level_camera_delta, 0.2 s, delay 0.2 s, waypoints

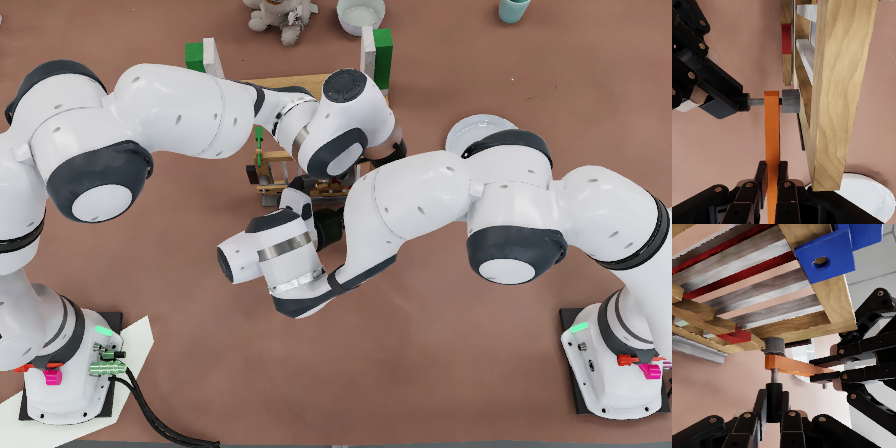R 66 1147 562, 76 36 54, 42 -91 3, 15. L 127 1118 606, 35 94 3, -6 -1 100, 12. Camera 1232, -1 91 41, 100 1 0

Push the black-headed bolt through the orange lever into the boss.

R498500512501500500486 L500499500500500500488
